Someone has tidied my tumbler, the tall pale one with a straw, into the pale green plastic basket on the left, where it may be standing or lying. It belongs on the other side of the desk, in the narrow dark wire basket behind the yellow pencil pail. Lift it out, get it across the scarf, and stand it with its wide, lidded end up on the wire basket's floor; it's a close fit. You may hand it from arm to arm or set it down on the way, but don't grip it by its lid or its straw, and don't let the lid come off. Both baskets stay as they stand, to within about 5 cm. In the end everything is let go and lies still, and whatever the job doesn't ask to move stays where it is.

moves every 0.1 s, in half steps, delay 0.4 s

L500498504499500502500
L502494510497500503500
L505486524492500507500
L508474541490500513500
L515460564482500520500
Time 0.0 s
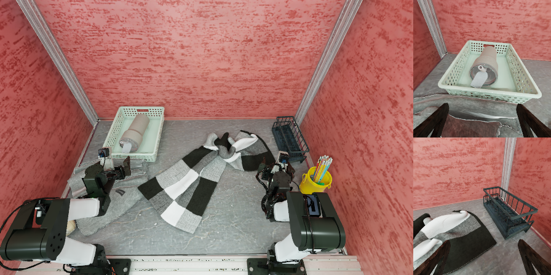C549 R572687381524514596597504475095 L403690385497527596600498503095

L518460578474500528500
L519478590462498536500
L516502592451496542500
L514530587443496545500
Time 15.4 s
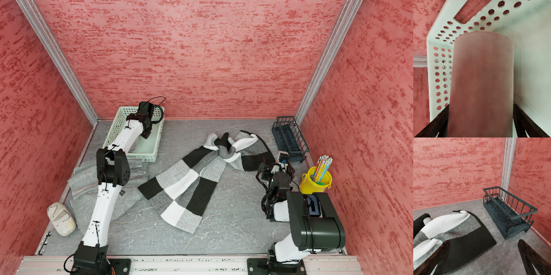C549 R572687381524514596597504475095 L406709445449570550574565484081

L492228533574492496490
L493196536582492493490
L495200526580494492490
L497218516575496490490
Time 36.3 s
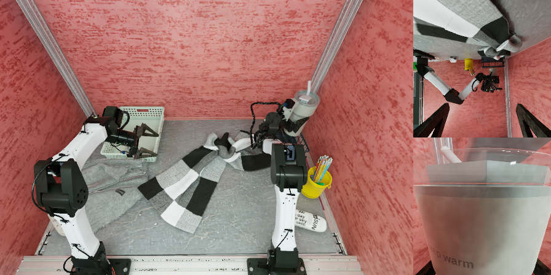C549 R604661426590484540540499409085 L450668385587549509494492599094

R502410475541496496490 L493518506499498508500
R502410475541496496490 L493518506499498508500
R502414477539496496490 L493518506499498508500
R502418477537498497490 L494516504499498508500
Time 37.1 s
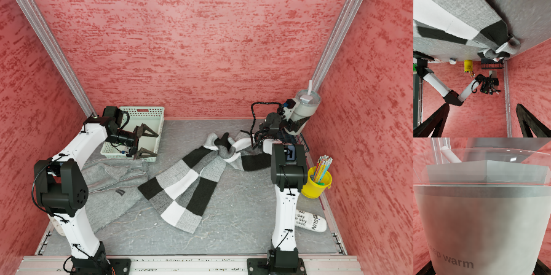C549 R605659425590482539541504409085 L450669386586551510494492599094

R498436484525498498490 L497512503
R498436484525498498490 L497512503
R498436484525498498490 L496512505
R498436484525498498490 L496512505
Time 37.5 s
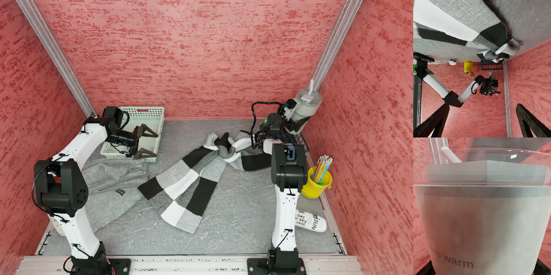C549 R605658425590481539541506409085 L450670386585551510493492599094

R498434484525498498490 L496512505
R498438484522498499490 L496512505
R499444487519498497490 L497512503
R498454490516498498490 L497510503
R499466493513498499490 L497508503
R498470495510498498490 L499506502
R499472497507498499490 L499506502
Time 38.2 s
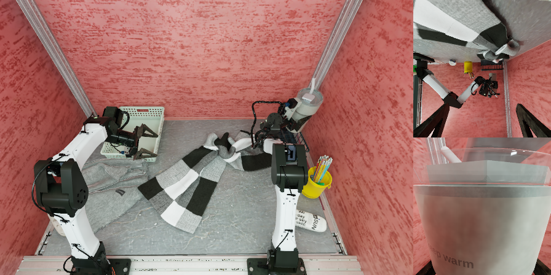C549 R605655424590479538541509409085 L450670386585552510493492599094

R498474499504498500490 L499506502
R497476503498498499490 L499504502
R496480505494498499490 L499504502
R495480506489498500490 L499504502
R494480508489498500490 L499504502
R494488508489498500490
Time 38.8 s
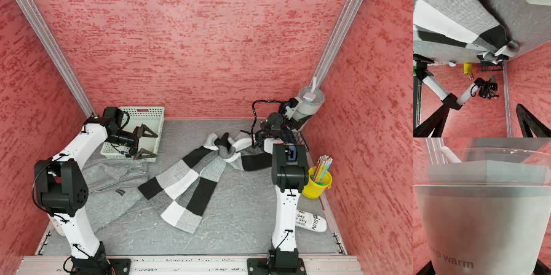C549 R605654424590478538541511409085 L449671386584553510493492599094

R494496508489498500490
R495508506494498499490
R497520503
R497532503
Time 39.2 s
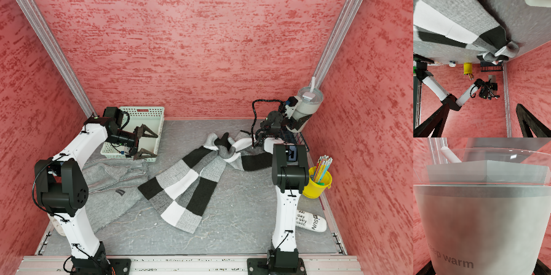C549 R605655425590481539541505409085 L449671386584553510493492599094

R497548503
R497564503
R498580505
R499594508
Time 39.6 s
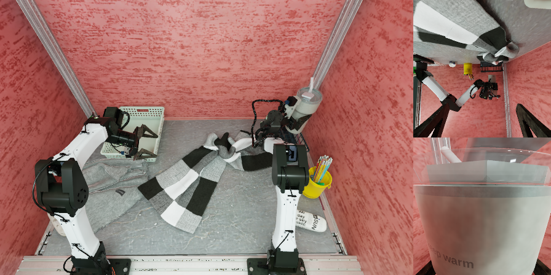C549 R605656425590483540541502409085 L449671386584553510493492599094

R498600510494498499490
R496594509494498499490
R495586506
R496574505
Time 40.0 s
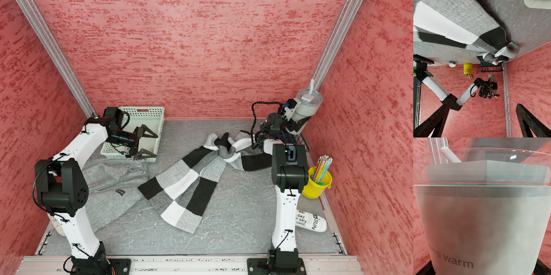C549 R605659424590481539541505409085 L449671386584553510493492599094

R497568503
R498570504491500500490
R498576504485500500490
R498582504479502502490
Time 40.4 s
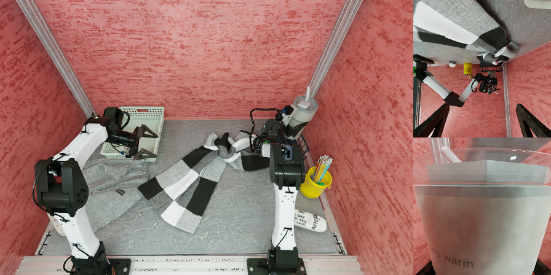C549 R605668425590482540541503409085 L449671386584553510493492599094

R499588502475504502490
R499580502477504503490
R500572500479504502490
R501564498484504502490
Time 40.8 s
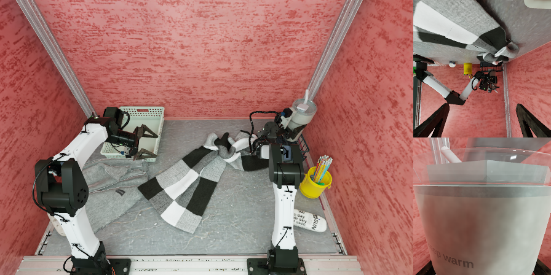C549 R605672425590482540541502409085 L449671386584553510493492599094

R501558498486504502490
R501558498486504502490
R501558498486504502490
R502558496487504501490
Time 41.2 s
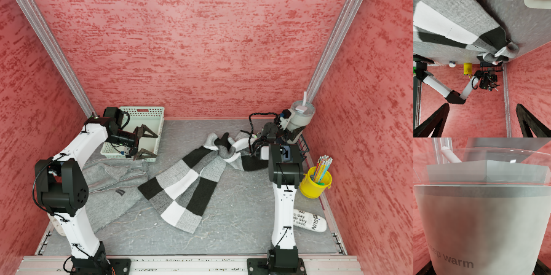C549 R605675426590484541541499409085 L449671386584553510493492599094

R502556496488504501490
R502550496488504501490
R500538496493504501490
R500532496495504502490
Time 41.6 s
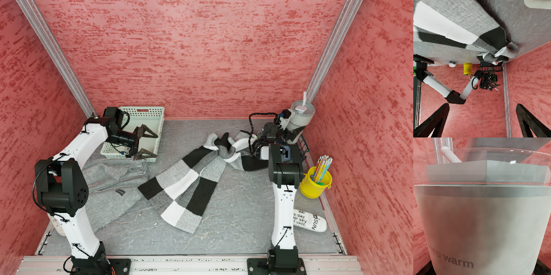C549 R605675426590484541541498409085 L449671386584553510493492599094

R500532496495504502490
R502532495493504501490
R502530495493504501490
R502530495493504501490
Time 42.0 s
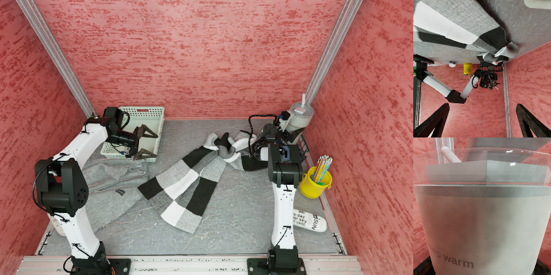C549 R605678426590486541541496409085 L449671386584553510493492599094

R500532496493504501490
R501530494493504501490
R502530495493504501490
R502530495495504502490
R502532495493504501490
R500530496493504501490
R500532496493504501490
R500532496493504501490
R502530495495504502490
R502530495495504502490
R504568491477508503490
R508606488458512505490
R508606488459512504514
R508604488459512504510
R505604489459510504509
R505598489462510503500
R505596489463510503500
R505594489466510502500
R498582486468506503500
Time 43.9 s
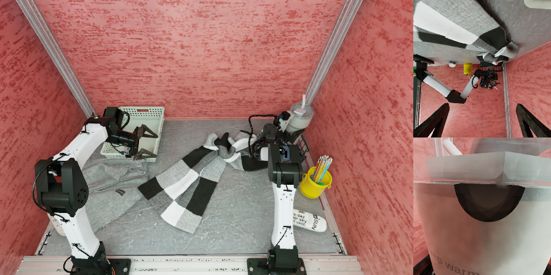C549 R605679426590487541540495409093 L449671386584553510493492599094

R490572483471504502500
R472556470472498503500
R455528463479492502500
R435500454484486502500
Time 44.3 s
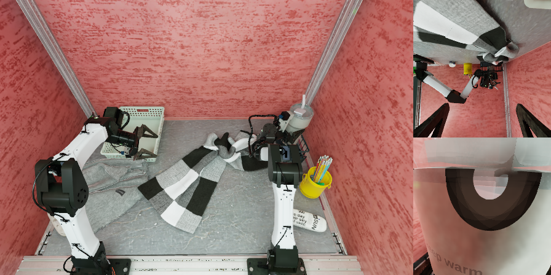C549 R605680426591488540540493409094 L449671386584553510493492599094

R428480446490482502500
R436482447492482503500
R446490454490484502500
R466504469488490501500
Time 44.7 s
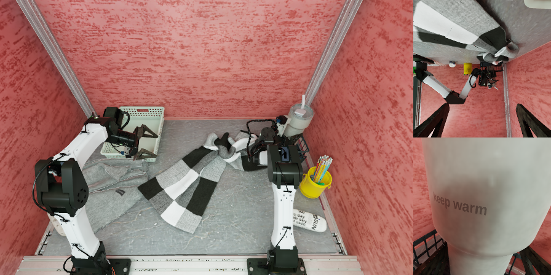C549 R601684422589491544543486411094 L449671386584553510493492599094

R477516479484494502500
R488528488484498502500
R493538490482500501500
R494544493480502500500
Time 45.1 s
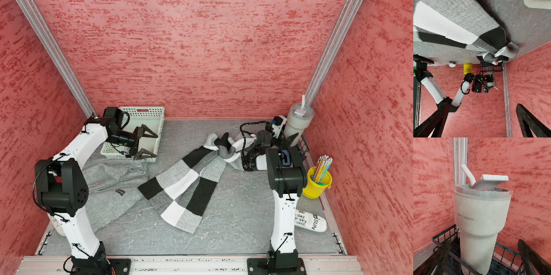C549 R590673414583490554553489416094 L449671386584553510493492599094

R496548494478502499500
R496548494480502500500
R496548494480502500500
R496548494480504500500
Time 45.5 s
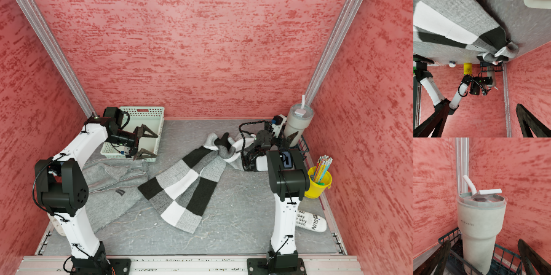C549 R589671413582489556555491417094 L449671386584553510493492599094

R496546494480504500500
R496546494480504500500
R496546494480504500500
R496546494480504500500
R496546494480504500500
R499544493480504500500
R501536494485504500500
R504526495491504500500
R503518497493504501500
R503518497496502500500
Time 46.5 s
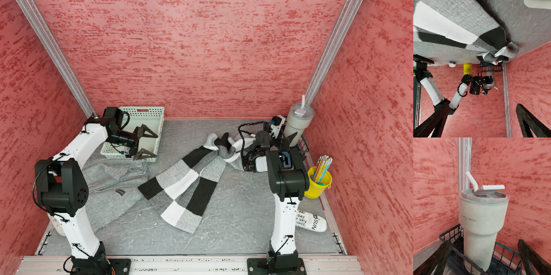C549 R588673413582491557556488418094 L449671386584553510493492599094

R503518497
R503514497
R503514497
R503514497
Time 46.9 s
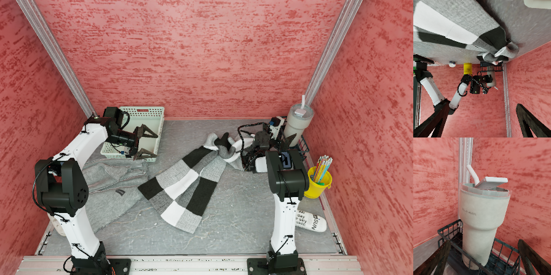C549 R588675413582493557555485418094 L449671386584553510493492599094

R503514497
R503514497
R503514497
R503512499
R503512499
R503510499
R503510499
R503510499
R503510499
R502510501
R502510501
R502510501
R502510501
R502510501
R502510501
R502508501
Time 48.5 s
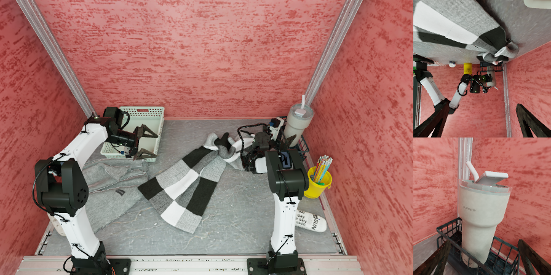C549 R588676412582493556555484418094 L449671386584553510493492599094

done
